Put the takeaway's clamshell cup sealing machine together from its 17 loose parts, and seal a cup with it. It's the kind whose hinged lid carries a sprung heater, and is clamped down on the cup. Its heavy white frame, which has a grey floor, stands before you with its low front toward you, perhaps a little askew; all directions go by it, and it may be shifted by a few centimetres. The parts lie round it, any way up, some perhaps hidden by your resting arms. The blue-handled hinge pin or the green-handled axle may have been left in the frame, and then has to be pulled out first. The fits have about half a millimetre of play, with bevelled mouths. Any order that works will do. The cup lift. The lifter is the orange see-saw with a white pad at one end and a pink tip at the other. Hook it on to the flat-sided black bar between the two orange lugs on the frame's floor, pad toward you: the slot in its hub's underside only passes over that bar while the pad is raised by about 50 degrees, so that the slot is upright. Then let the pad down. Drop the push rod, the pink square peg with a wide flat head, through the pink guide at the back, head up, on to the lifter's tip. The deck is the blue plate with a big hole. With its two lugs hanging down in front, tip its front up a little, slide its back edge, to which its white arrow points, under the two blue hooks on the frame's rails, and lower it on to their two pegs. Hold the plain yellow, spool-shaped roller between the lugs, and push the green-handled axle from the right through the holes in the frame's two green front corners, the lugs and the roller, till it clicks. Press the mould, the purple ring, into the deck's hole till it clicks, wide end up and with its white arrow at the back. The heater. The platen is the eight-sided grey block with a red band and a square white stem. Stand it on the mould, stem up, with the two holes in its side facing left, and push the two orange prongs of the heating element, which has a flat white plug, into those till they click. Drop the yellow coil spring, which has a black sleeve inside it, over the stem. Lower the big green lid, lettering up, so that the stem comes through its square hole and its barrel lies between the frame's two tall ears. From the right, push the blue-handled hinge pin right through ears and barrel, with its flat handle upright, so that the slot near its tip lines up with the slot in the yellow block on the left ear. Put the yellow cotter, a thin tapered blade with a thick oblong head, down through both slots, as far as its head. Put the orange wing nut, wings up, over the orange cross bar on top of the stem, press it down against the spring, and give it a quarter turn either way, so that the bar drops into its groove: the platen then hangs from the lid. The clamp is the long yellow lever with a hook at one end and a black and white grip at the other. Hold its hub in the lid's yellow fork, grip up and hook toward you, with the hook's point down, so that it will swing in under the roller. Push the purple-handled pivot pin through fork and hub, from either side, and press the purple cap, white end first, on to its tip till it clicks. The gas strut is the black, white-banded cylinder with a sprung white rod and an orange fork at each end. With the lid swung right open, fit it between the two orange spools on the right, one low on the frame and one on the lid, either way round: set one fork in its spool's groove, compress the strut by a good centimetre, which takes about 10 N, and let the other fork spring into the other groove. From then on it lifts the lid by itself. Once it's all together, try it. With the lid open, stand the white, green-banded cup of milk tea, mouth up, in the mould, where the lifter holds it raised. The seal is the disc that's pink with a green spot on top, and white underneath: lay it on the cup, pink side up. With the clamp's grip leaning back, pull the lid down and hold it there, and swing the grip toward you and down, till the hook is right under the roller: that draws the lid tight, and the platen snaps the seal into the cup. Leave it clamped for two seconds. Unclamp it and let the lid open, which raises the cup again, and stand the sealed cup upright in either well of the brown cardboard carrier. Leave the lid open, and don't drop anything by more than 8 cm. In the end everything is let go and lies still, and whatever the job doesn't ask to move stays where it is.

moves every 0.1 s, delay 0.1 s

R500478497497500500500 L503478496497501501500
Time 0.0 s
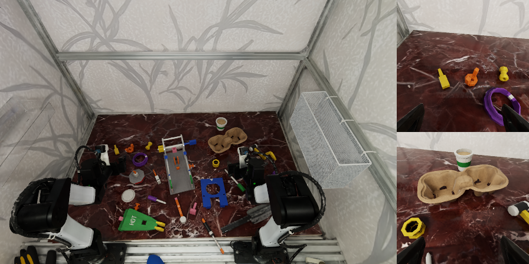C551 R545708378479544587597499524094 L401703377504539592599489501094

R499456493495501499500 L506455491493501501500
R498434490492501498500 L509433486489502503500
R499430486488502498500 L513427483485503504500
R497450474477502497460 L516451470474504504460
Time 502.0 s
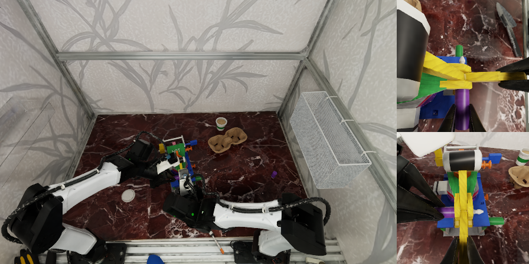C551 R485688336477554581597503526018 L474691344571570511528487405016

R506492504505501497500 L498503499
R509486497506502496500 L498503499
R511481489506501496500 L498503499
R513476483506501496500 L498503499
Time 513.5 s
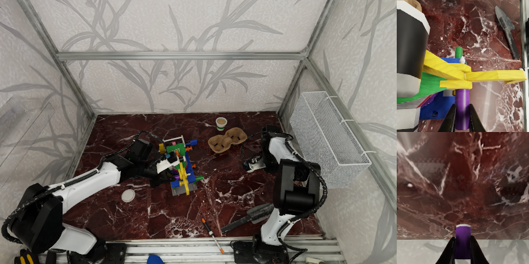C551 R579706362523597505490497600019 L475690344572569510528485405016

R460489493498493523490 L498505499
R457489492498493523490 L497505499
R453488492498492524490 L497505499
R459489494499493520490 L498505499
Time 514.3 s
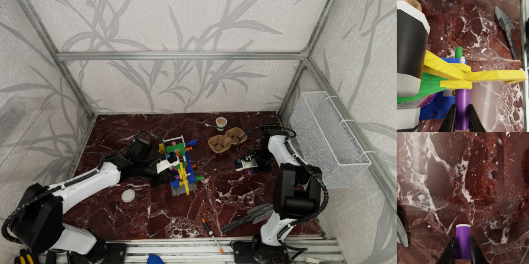C551 R559702359485599503482495598019 L475690344572569510528485405016

R451484494499494524490 L498505499
R455485494499494522490 L497505499
R452484494499494523490 L497505499
R449484493499494524490 L497505499
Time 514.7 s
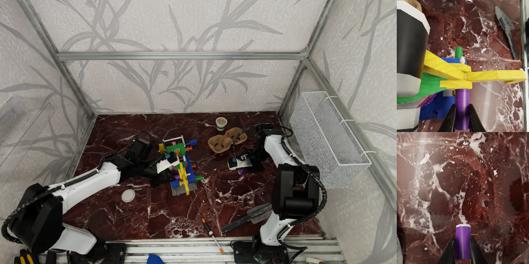C551 R547700358466594500477491597019 L475690344572569510528485405016

R454485493499495523490 L497505499
R451485492499495524490 L497505499
R449486492498495525490 L497505499
R452488492498495523490 L497505499
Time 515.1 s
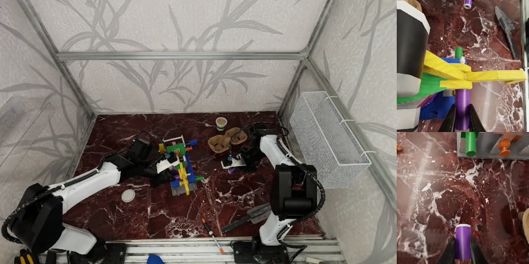C551 R535697357450586498474487596019 L475690344572569510528485405016

R449487493498495525490 L497505499
R448488493497496526490 L497505499
R452490494497497524490 L497505499
R450490494496496525490 L497505499
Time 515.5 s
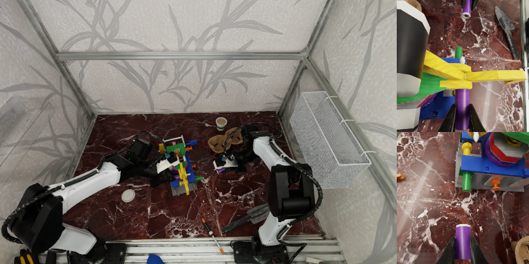C551 R522694355435576495470481594019 L475690344572569510528485405016

R452490495496496525490 L497505499
R455491495496496524490 L497505499
R460494495495497523490 L498505499
R467495495495498520490 L498505499
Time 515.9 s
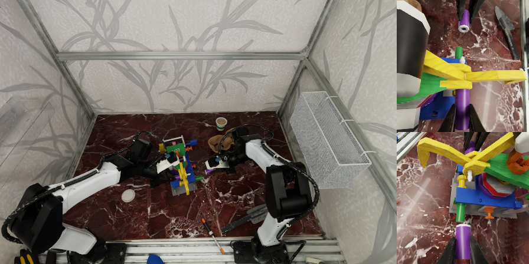C551 R510692353423563491469476592019 L475690344572569510528485405016

R471496496495498518490 L497505499
R475495496495498516490 L497505499
R478496496495498513490 L497505499
R481497495495499510490 L497505499
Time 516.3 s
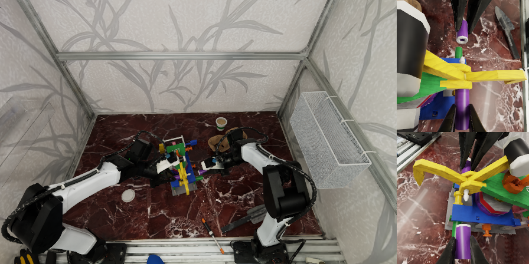C551 R503691352417554489471473592019 L475690344572569510528485405016

R483498495495499508490 L497505499
R484498494495499507490 L497505499
R484497494495499507490 L498505499
R487497494496499506490 L497505499
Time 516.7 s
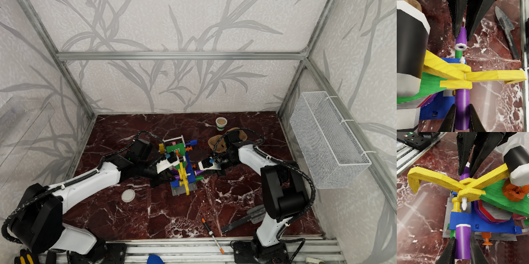C551 R499692352415552489471473592019 L475690344572569510528485405016

R490496495496499506490 L497505499
R492495496496499506490 L497505499
R493495496497499506490 L497505499
R493495495497498506490 L497505499
